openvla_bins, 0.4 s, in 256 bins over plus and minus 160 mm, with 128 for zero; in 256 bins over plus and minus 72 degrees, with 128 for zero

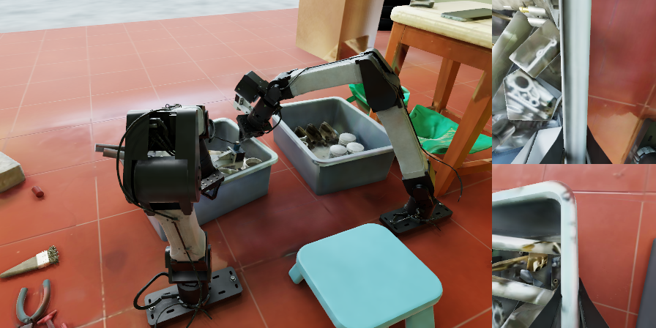R -7 -83 1044, -40 48 78, 83 -16 53, 17. L -91 77 833, 15 68 71, 55 54 -64, 15. Camera 647, 0 -81 -58

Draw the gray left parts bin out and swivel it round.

140 135 119 128 135 132 3 120 131 125 128 136 133 0
